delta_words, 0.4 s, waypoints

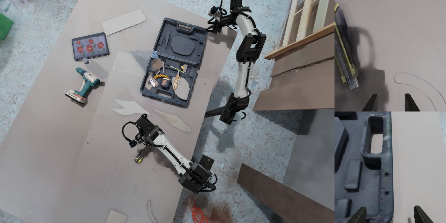R 282 895 670, -74 64 19, 29 6 95, 56. L -138 860 -71, -41 89 -21, -54 -5 84, 31. Camera 938, 0 100 9, 100 0 0

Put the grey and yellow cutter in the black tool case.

R down 2 near 1 tipnear 1 close 1 L right 7 up 14 near 50 tipnear 2 ccw 11 tipright 2 close 1
